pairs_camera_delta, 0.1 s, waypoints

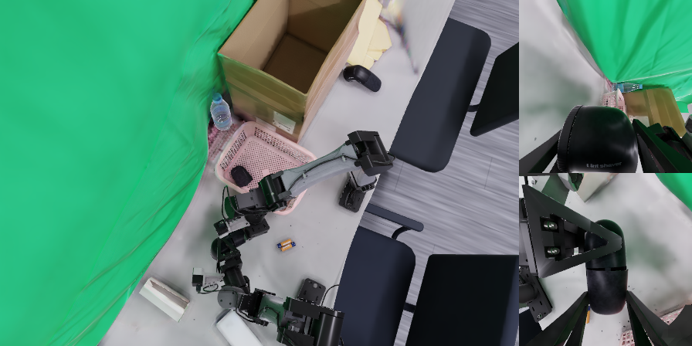R -48 174 1070, -33 60 73, -46 -78 43, 53. L -117 221 1082, -40 -78 48, 13 -56 -82, 75. Camera 1200, 0 -27 -96

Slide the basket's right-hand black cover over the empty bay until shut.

R: position x=-12 y=+5 z=-1 rotation rx=-1.2 ry=-4.0 rz=-2.2 grip=-3 | L: position x=+13 y=-10 z=-2 rotation rx=+1.9 ry=+1.9 rz=+4.6 grip=-41
